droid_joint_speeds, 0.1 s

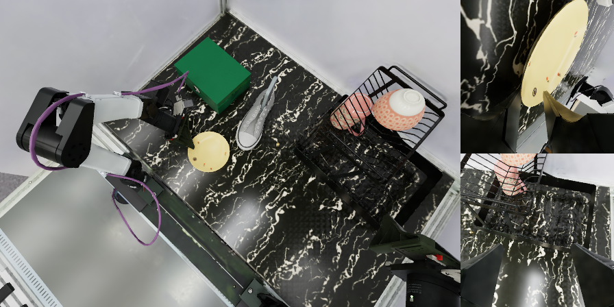R joints -3 62 73 -32 -14 -4, 335 -284 346, 92 19 -34, 20 -98 -2, 84. L joints 21 90 31 -28 50 -6, 210 247 27, 32 -69 -65, 28 -58 76, 27. Camera 149 -5 763, 18 16 -97, 67 -74 0

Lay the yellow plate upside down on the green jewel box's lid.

[0.00, 0.00, 0.00, 0.00, 0.00, 0.00, 0.00, -0.01, 0.00, 0.00, 0.01, 0.00, -0.02, 0.69]
